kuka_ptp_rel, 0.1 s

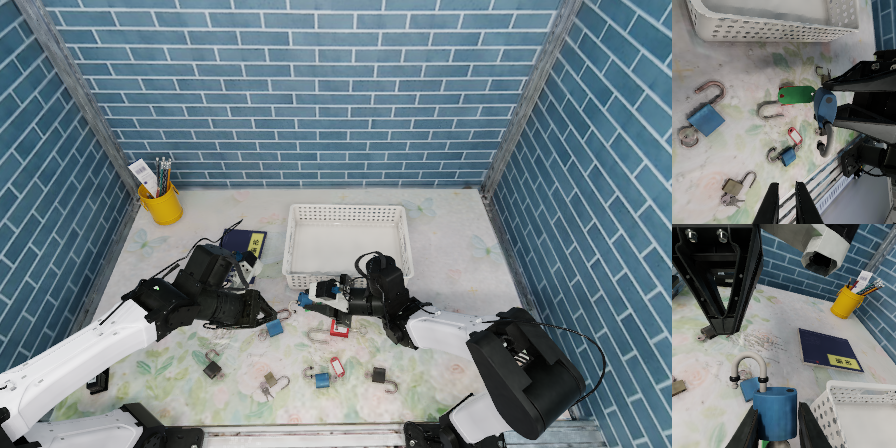R joints 31 84 32 30 -44 -35, 255 -8 156, 20 94 -28, 95 -11 30, 30. L joints -35 68 51 -36 24 -35, 211 73 172, 21 -63 -74, -21 -77 60, 13. Camera -130 -51 868, 64 -2 -77, -1 -100 1

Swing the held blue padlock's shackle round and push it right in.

R: PTP_REL {A1 0.01, A2 0.02, A3 0.06, A4 0.31, A5 -0.35, A6 -0.02}
R: GRIP(0.0)
L: PTP_REL {A1 -0.01, A2 0.07, A3 0.14, A4 0.02, A5 -0.03, A6 -0.03}
L: GRIP(12.7)
